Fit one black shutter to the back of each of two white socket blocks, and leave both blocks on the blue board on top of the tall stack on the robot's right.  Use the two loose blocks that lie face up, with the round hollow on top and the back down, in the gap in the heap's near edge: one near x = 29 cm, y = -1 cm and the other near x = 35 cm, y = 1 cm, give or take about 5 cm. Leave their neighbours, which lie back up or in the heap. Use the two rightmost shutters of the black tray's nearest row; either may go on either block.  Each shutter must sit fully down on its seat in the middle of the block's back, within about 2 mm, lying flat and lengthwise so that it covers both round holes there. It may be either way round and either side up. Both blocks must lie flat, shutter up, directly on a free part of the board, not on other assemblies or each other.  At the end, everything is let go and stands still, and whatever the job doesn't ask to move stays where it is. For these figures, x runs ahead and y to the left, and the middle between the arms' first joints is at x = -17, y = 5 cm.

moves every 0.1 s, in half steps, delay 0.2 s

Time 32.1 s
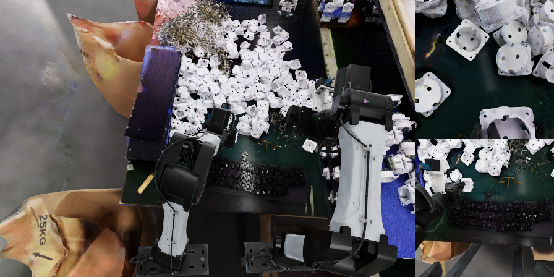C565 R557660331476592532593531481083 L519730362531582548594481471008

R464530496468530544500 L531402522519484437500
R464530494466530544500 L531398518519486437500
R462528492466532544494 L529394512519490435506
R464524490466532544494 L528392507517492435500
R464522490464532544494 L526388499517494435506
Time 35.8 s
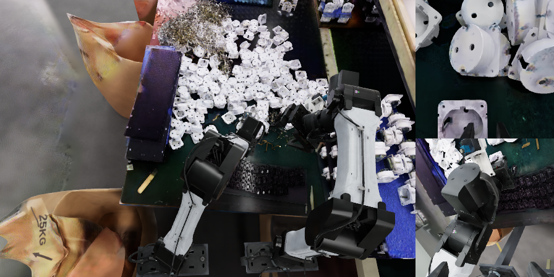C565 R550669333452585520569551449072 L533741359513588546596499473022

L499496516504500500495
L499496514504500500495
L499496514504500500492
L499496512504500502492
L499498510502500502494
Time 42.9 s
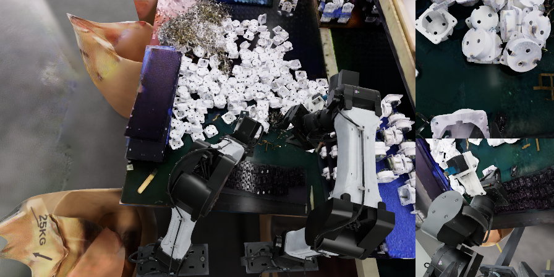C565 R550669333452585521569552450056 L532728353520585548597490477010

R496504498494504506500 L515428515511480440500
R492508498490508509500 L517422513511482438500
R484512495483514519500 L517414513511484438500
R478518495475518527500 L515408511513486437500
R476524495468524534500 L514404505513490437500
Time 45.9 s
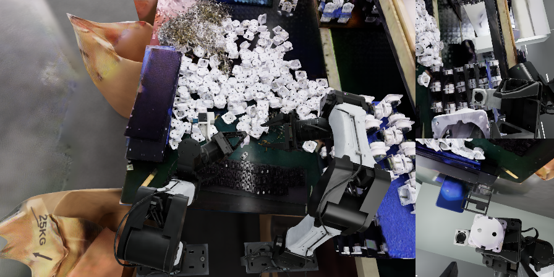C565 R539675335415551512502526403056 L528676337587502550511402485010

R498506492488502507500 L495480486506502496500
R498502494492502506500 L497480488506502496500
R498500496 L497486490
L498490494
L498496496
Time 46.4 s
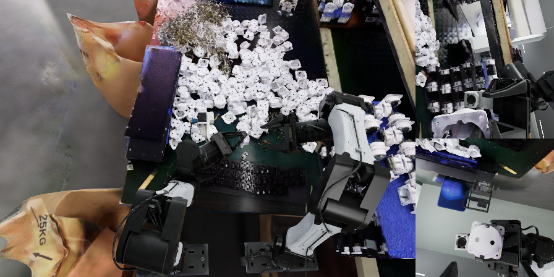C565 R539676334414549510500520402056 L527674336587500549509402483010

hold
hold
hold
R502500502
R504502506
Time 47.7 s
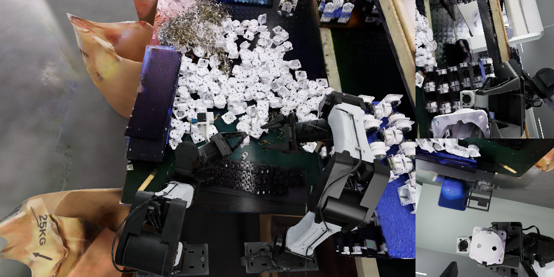C565 R539676334413549510499519402056 L527673335587498549508402481010

hold
hold
hold
R490506499496496496500
R478512501492492494500
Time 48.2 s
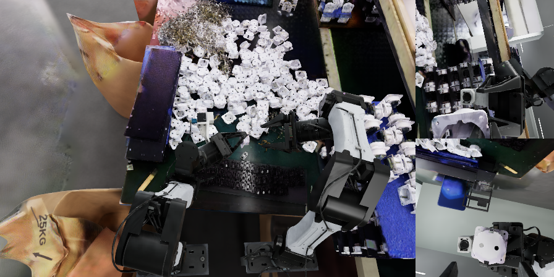C565 R539676335413549510500520402056 L527673335587498549508402481010

R468514502488490493500
R460514502488488493500
R468512502490492494500
R474510503492496494500
R480508503496500496500
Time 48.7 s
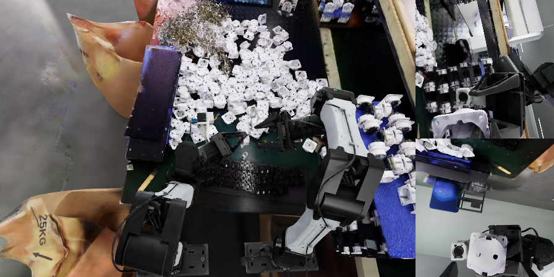C565 R535677335414551503507516402056 L527673335587498549508402481010

R480506505
R480504503
R478504501
R476502497
R480498497
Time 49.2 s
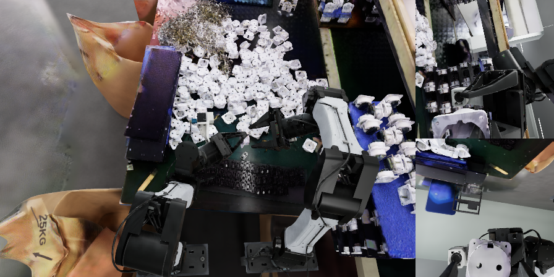C565 R531679335415552500508513401056 L527673335587498549508402481010

R486494497
R492492498
R492492496502500500495
R492492496502500500495
R492492496502500500492
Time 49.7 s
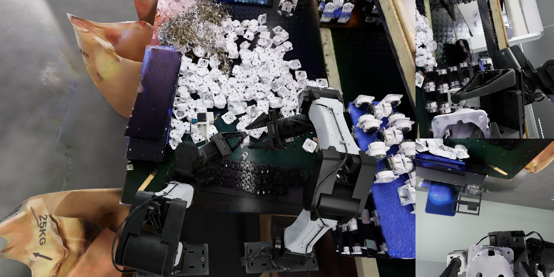C565 R529679335415553499508512401055 L527673335587498549508402481010

R492492496502500500492
R494494498502500500492
R498498500500500500492
R500502502500500500492
R500502500500500500492
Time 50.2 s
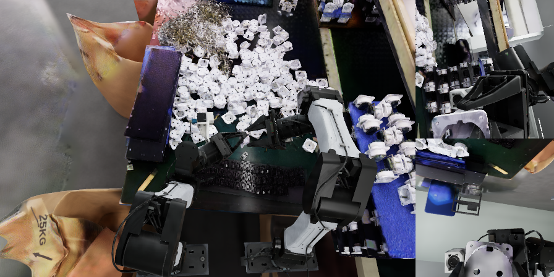C565 R528678335415553500509513401043 L527673335587498549508402481010

R500502500500500500495
R500502500500500500495
R500502502500500500506
hold
hold
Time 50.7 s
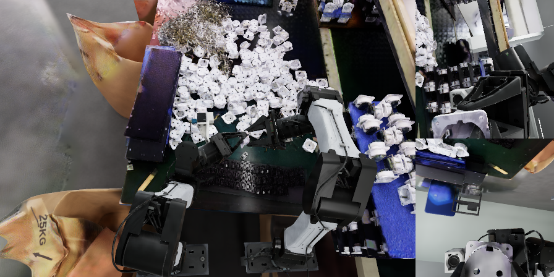C565 R528678335415553500508513401040 L527673335587498549508402482009

hold
L500498500500500500514
L500498500500500500513
L500500500500500500509
L502498500
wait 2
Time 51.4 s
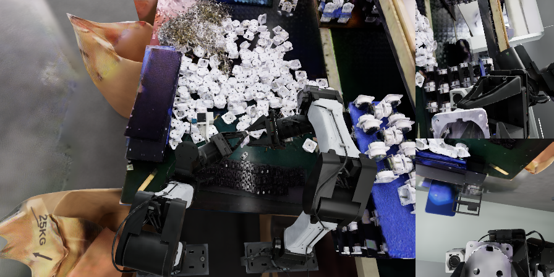C565 R528678335415553500508514401040 L527673335587498549508402482022

L480498499
L458496496
R520500499 L434498507504498504500
R538502502 L427504514504498508500
R542502502 L445508513503502510500
R545508488497498488500 L476514533507502518500
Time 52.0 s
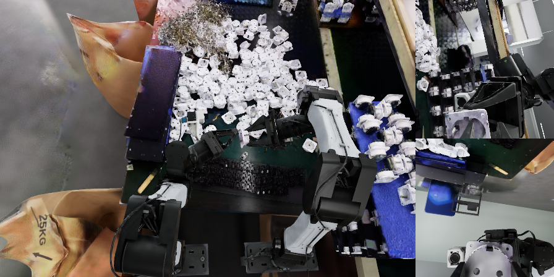C565 R529679335415553500509513401041 L518672337585498553510402481022

R540512470493492478500 L501516556513502527500
R536512464491492474500 L509522567513498529500
R538512456492492466500 L510542575508496534500
R541510448490492457500 L508556579508492540500
R536506452492492462500 L505548566506492534500
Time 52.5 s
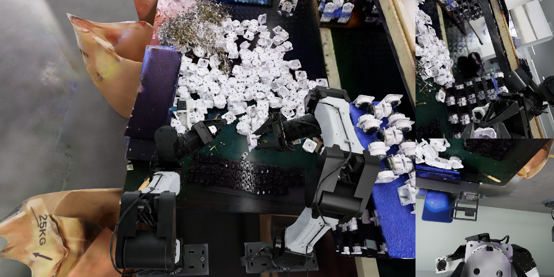C565 R535681333419559496511508401041 L513673346584505555522406474022

R539510444488494457500 L505554564508494538500
R545518438482496453500 L505560566508494544500
R553518433483498447500 L508564573509498551500
R558514431483498443500 L506568570509500555500
R563512433485498439500 L505574560507504556500
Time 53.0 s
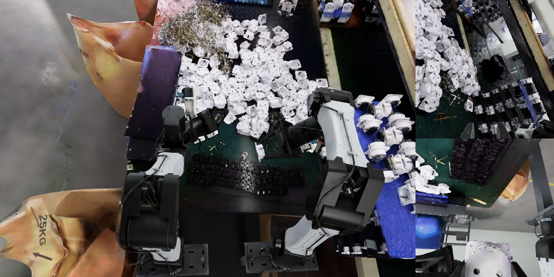C565 R541683325435576490516501401041 L515680359579519558543415469022

R567510433485500437500 L503578552505506558500
R573508436485502437500 L504578542503510558500
R575504438487504437500 L504578534503512558500
R579500440489504435500 L505578528501516558500
R581496442491504435500 L503578522501518558500
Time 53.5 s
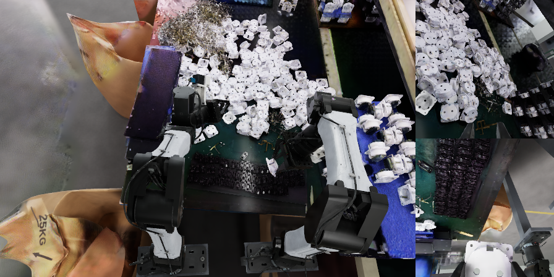C565 R549685316460591486516491402041 L516687370572537559565434462022

R585490444493506434500 L501576518499520556500
R587486446493506434500 L499574512497524554500
R587480448495508434500 L500572506497526554500
R589476450497508434500 L500570502495528552500
R589470452499510432500 L498568496493530552500
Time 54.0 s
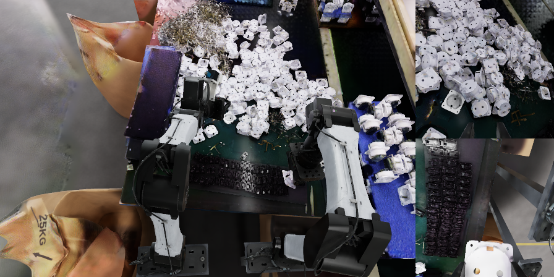C565 R561684306496599484508484402041 L517697377562559552578462451022

R588464454501510432500 L498566492493532550500
R586460456503510432500 L497568490491534550500
R586456456505510432500 L497570486492536548500
R590450457507510432500 L501586490490538546500
R596444455509512432500 L504600492488538543500
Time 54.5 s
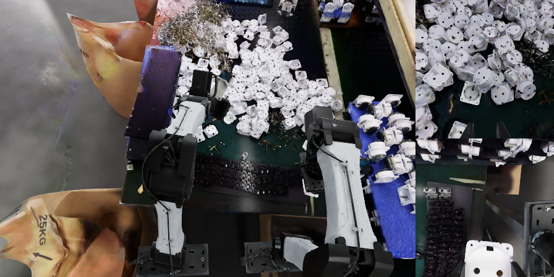C565 R572680300525596485499485401041 L517704378552573544576483438022

R603452453509512446500 L506606498488530535500
R607462449506510460500 L508604498489522525500
R609470451505506472500 L508594502491514518500
R582476470501498478500 L508568504495510512500
R575478480501490482500 L510552508498506508500
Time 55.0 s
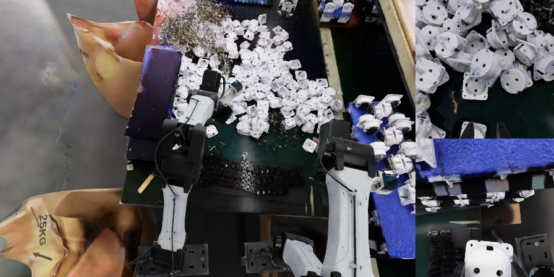C565 R588673289550586488485495401041 L518720379541586531564497423022

R569482483499484484500 L511542511
R569484477501488486500 L511538515
R559484485503486490500 L511540511
R548484492503484490500 L510538508
R542486496502486492500 L510530506
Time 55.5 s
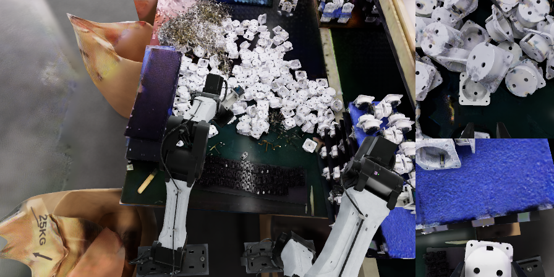C565 R600672282553584489484497401041 L519727380539587529562499421022

R536488498502488492500 L510524505
R534488498502490492500 L508520502
R532488498503492490500 L508520502
R532488496503494490500 L506520500
R532486496503494490500 L506522500
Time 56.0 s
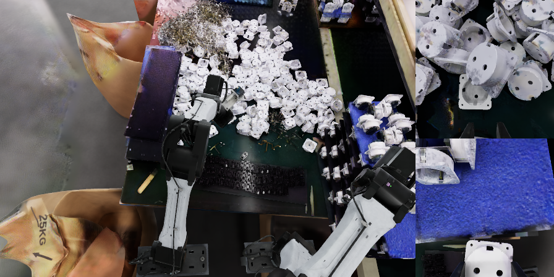C565 R605671280553585493490498401041 L519729381539587530562500421022

R530486496503496490500 L506520498
R524486499501496490500 L504514498
R520486501501498490500 L502504500
R518486503501500490500
R518486501503500488500 L500498502
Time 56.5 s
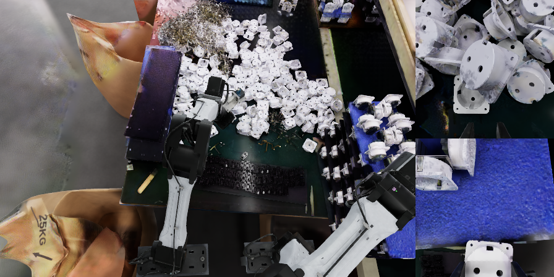C565 R607671279552585494493498400041 L520732380538588528561499421022

R518486501503502488500
R516488501503502490500
R512490497500502492500
R508494494
R506494494
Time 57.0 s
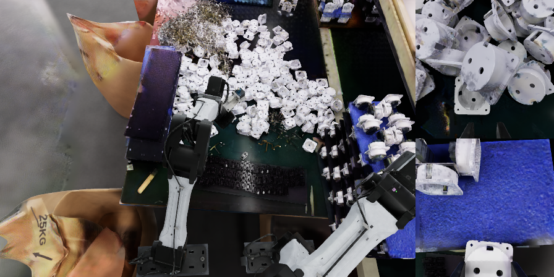C565 R608670279554584496493500400041 L521732381538588528561499421022

R502498496
hold
hold
hold
hold
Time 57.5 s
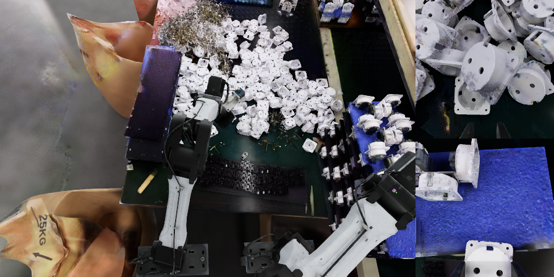C565 R609670279556582495493499400041 L521732381538588528561499421022

hold
R518510503 L508516504
R536518506 L516530509498502500500
R534516508 L516530509
R535518514 L516530507
R535516518504494500500 L514524505
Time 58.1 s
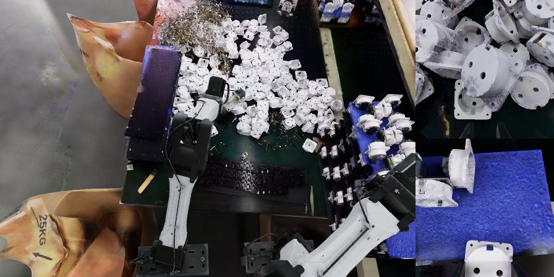C565 R612671278556582493491498400041 L521734382538588528561499421022

R535516516506496500500 L516520509
R525514517506494502500 L512514507
R515512517506494502500 L510516505
R509512516506494502500 L510514506
R505516514504496502500 L510516508
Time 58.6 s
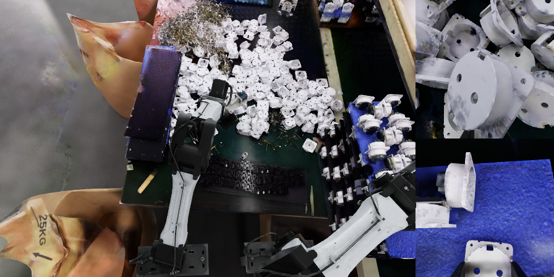C565 R618674279556582492490497401041 L524739382539588527560498420022

R503514512504496502500 L508512504
R501514510504496502500 L508514502
R501512510 L510514505
R501514510504496502500 L510516506
R501512510 L510516505
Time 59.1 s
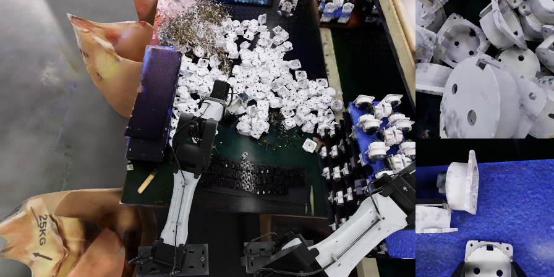C565 R619676279556582492491497400041 L525741383539588527560498420022

R501508510504496502500 L506510502
R499506510504496502500 L504504502
R500506508504496502514 L504502502500500500495
R498506508504496502514 L504502502500502500495
R498506508504496502509 L502502500500500500492
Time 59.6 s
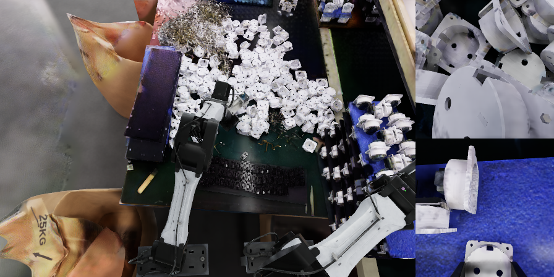C565 R619677279557582493491497400041 L526743384539588527560498420022

R500502508 L502504498500500500492
R500500506 L500504498500500500493
L498502500500500500495
L496502502502500500495
L498502502502500500495
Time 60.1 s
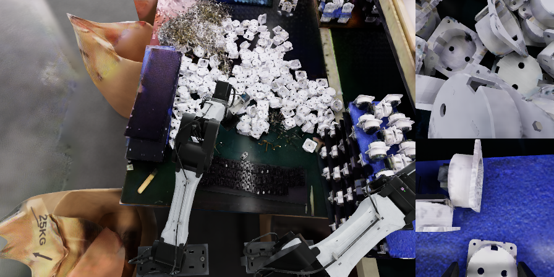C565 R619678280556583495493499400053 L527743384539588527560498420011

L498502502502500500495
L498502502502500500506
hold
hold
hold
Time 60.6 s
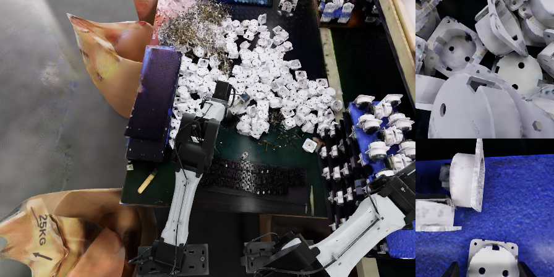C565 R619678280556583495493499400053 L527743384539588527560498420010

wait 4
R500490500 L482488491
R500480500 L469474480
R496460500 L452454464500500498500
R490440501 L436430453498498498500
R463450512500504496500 L446416459501492490500
R433472519496506496500 L471402479507486482500
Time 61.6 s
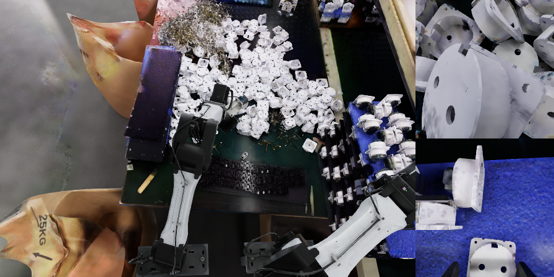C565 R619675280557582496493500400053 L523743380538588527561498420008

R423492516494508498500 L497408490511486479500
R423498508494514496500 L512420499509484474500
R424504502494520496500 L520430501508482470500
R417508508492522496500 L524430501508478468500
R444508493492522498500 L520438501507484472500
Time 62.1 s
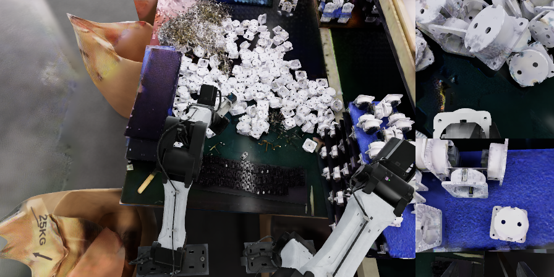C565 R607670288559580499497501400053 L516733376540586532569495427008

R448510489490522499500 L520430505510484470500
R444508495490520503500 L522424507510482468506
R425510510490510505500 L524420501508480466500
R450502501492512504500 L522428503507486472500
R458510496491512516500 L522418503510484466500
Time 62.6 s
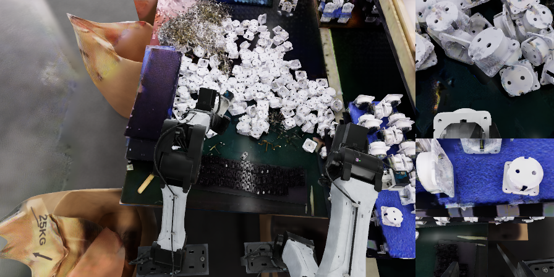C565 R593673293557582495495498400053 L518729375547580538576485437008

R458518500489508527500 L524412497508480458500
R445530511488500541500 L525402485507476450500
R437536517487496549500 L529392487507474446500
R431532521489492554500 L529384487507476442500
R429528522489490556500 L529382485507478440500
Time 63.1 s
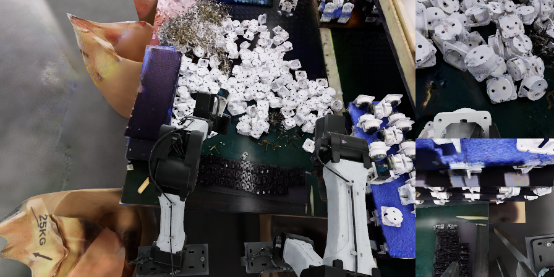C565 R584677297545589491493494400053 L520721373554570546581470449008

R427526522489488558500 L529382477505482440500
R425524522489490558500 L527382471503484438500
R425518522491490560500 L526382463501486438500
R423512524495490560500 L524382457501490438500
R423506524497492560500 L525382449501494438500
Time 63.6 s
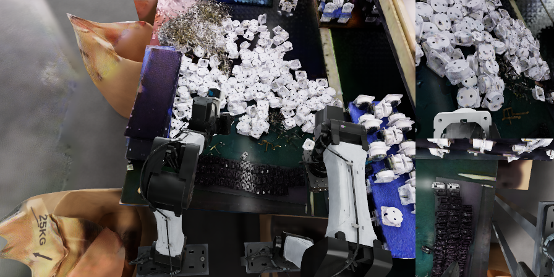C565 R574683303518598491500491400053 L522709369564555554576447463008

R421502526497492560500 L523380445499496438500
R422498530499492560500 L521382437499500438500
R424494530499492560500 L520384431499504438500
R443492519500494546500 L517406447502506454500
R445488519500496544500 L513410443500508456500
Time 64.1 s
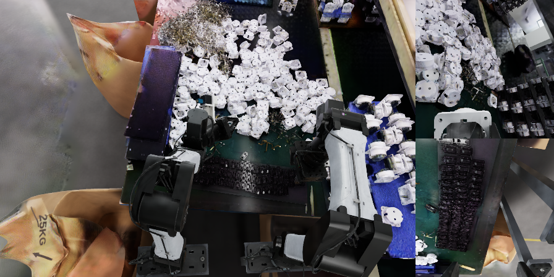C565 R562686310485599492508493401053 L525696359574534558557422474008

R445484523502496546500 L511408434500510454500
R453484522500498540500 L509420436500510462500
R451482526502498544500 L507418432500512460500
R446478529504498548500 L508416426498514460500
R457480524502500540500 L505432434500512468500
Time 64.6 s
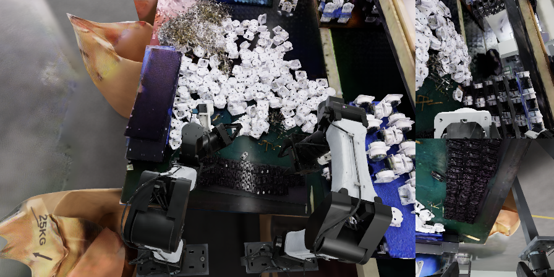C565 R553686317459591495512500401053 L526684348581516556531407481008

R455476528504500544500 L507436440501514472500
R452470534506502548500 L507442446503512474500
R452466544509502553500 L504456456505510482500
R454464544509504553500 L504462468507508488500
R462466536508504546500 L503464480510506493500
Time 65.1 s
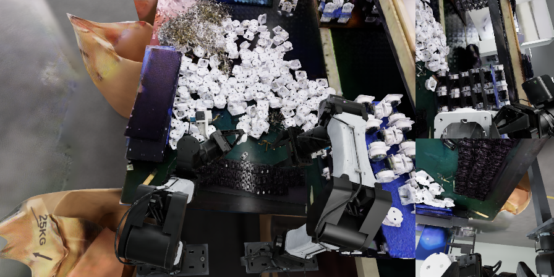C565 R547684323439579500511508401053 L526677339585504553513402486008

R468466532506504540500 L503470482510506495500
R473468529506504536500 L503474482510506497500
R477470523504504532500 L503478482510506499500
R479474519502504530500 L503482486508504498500
R483476517501504526500 L501488490506502500500
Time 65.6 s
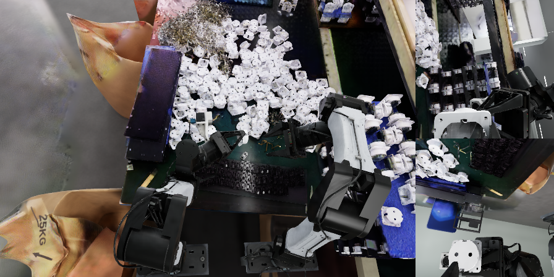C565 R542680330424565506506517402053 L526675337586500551509402485008

R483478517501504524500 L500496496
R485478517501504524500
R487476519501504524500
R489480513499504520500 L500504500
R490484509497502516500 L500504500
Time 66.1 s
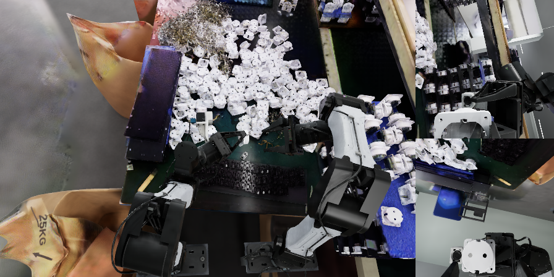C565 R541678333418556510503521402053 L526672335587498550508402481008

R490486503495502514500 L500504500
R492488502495502512500 L500504502
R492488502493502512500 L500504502
R492488502493500512500
R494490500494500510500
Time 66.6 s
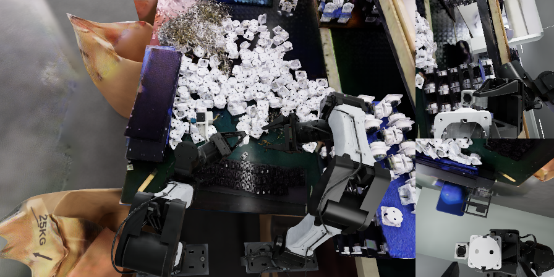C565 R540677334416553511501523403053 L526672335587498550509402481008

R494492496494500508500
R494494494496500504500
R496496496
hold
hold
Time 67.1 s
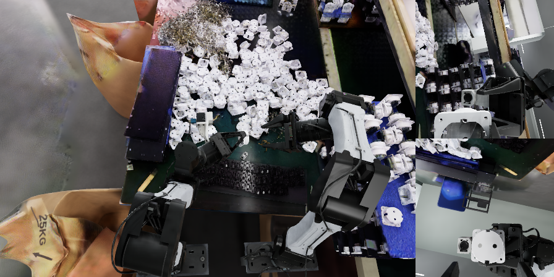C565 R539676335414549510500521402053 L526673335587499550509402482008

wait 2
R488506501500496504500
R476512505502490508500
R464516506501486512500
R456518506501484514500
R462512504501486512500
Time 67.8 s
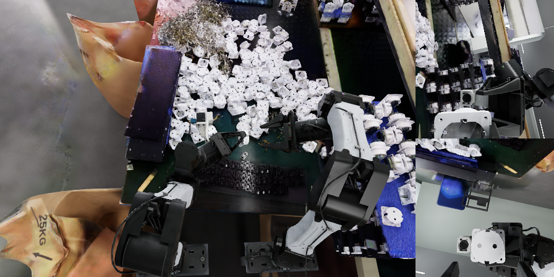C565 R539676335413548510500520402053 L526673335587499550509402482008

R468504502504492508500
R474502503502494506500
R474500501502496504500
R480502501
R482504501
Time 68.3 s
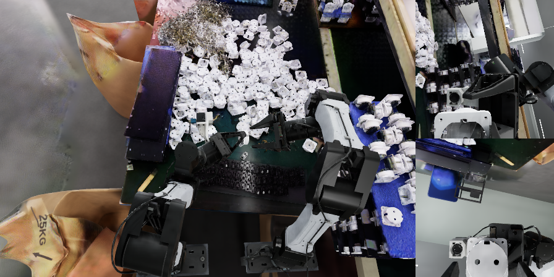C565 R532679335410543502507520402053 L526673335587499550509402482008

R482502499
R478502497
R480500495
R486496497
R492496498
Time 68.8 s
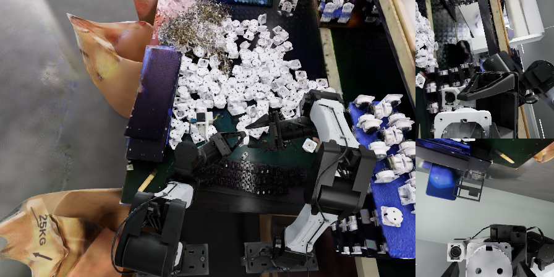C565 R528679336409541501508520402053 L526673335587499550509402482008

R494496498504500500495
R494496496504500500495
R494496496504500500492
R494496496502500500492
R496498498502500500492
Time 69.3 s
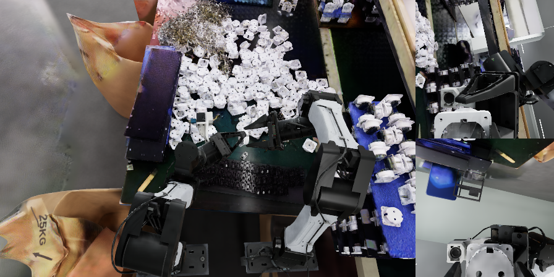C565 R528679336409541501508521402048 L526673335587499550509402482008

R498500500500500500492
R498502500500500500492
R498502500500500500492
R500502500500500500495
R500500500500500500506
